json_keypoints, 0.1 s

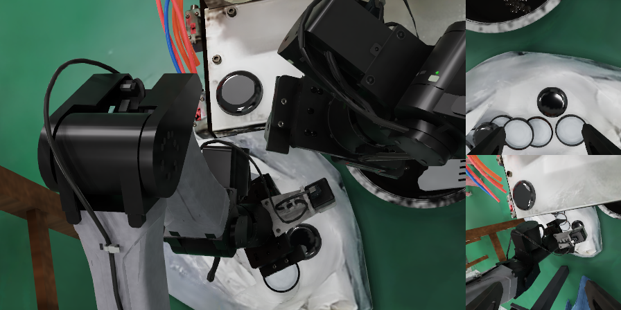R 243 9 414, 31 44 -84, -33 -78 -53, 86. L 241 90 112, 11 -37 -92, -99 -11 -7, 80. Camera 18 -5 1013, 36 15 -92, -24 -94 -25
{"right": {"points": [206.6, -43.9, 515.7, 260.4, 50.6, 442.4, 226.1, -32.2, 386.6]}, "left": {"points": [228.0, 134.5, 222.4, 191.3, 84.6, 108.1, 290.6, 96.0, 115.1]}}

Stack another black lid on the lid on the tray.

{"right": {"points": [196.9, -80.9, 530.4, 247.0, 20.5, 463.9, 202.2, -53.2, 402.3]}, "left": {"points": [227.5, 128.6, 210.4, 182.6, 90.9, 94.3, 282.5, 99.9, 96.1]}}
